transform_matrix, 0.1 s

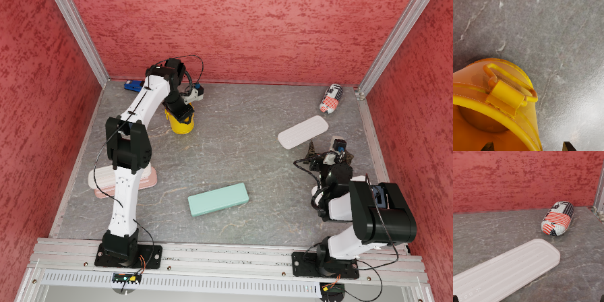R 364 -321 121, 99 -6 -12, -6 -100 -3, 95. L 481 179 89, 12 -16 -98, -71 -70 3, 46. Camera -139 2 916, 51 1 -86, 4 -100 1
right matrix: 0.117 -0.065 0.991 0.364 -0.034 -0.998 -0.061 -0.321 0.993 -0.027 -0.119 0.121; gripper: 0.095
left matrix: 0.691 -0.712 0.122 0.481 -0.694 -0.701 -0.162 0.179 0.200 0.027 -0.979 0.089; gripper: 0.046

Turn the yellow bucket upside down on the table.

right matrix: 0.117 -0.065 0.991 0.364 -0.034 -0.998 -0.061 -0.321 0.993 -0.027 -0.119 0.122
left matrix: 0.679 -0.718 0.152 0.480 -0.698 -0.695 -0.170 0.173 0.228 0.010 -0.974 0.105; gripper: 0.045
